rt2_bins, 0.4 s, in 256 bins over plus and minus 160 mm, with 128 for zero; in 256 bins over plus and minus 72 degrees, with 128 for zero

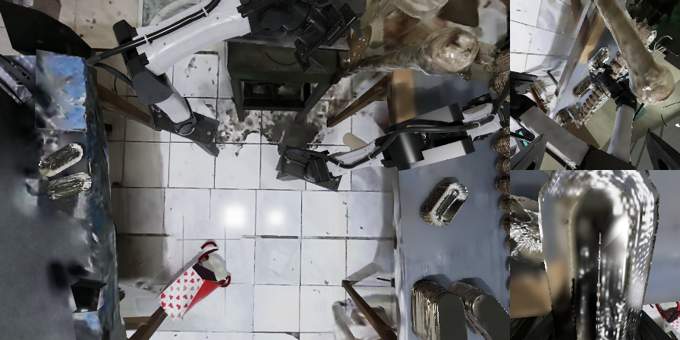R 222 -536 68, 2 -14 -99, -97 -23 1, 67. L 223 -135 326, 11 -79 -60, 65 -40 64, 92. Camera -122 -42 860, 7 0 -100, 34 -94 3

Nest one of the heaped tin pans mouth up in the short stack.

0 127 128 128 128 128 128 183 128 128 128 128 128 128 0
